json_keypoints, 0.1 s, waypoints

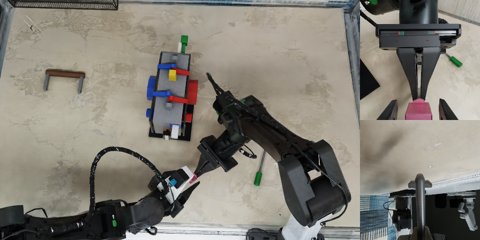R 180 -65 86, -54 57 -62, -75 -66 5, 6. L 158 -36 120, 60 -70 -38, -75 -66 3, 41. Camera 33 -11 1002, 30 0 -95, 3 -100 1
{"right": {"points": [244.1, -134.1, 160.6, 189.7, -56.6, 85.6, 169.8, -73.9, 86.8]}, "left": {"points": [85.8, 48.1, 165.6, 134.8, -56.4, 120.7, 180.6, -16.4, 118.7]}}

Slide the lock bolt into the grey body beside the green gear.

{"right": {"points": [244.1, -133.6, 161.8, 187.8, -59.0, 85.9, 172.8, -72.1, 86.7]}, "left": {"points": [85.7, 48.4, 166.5, 150.0, -42.5, 120.5, 165.0, -29.3, 119.8]}}
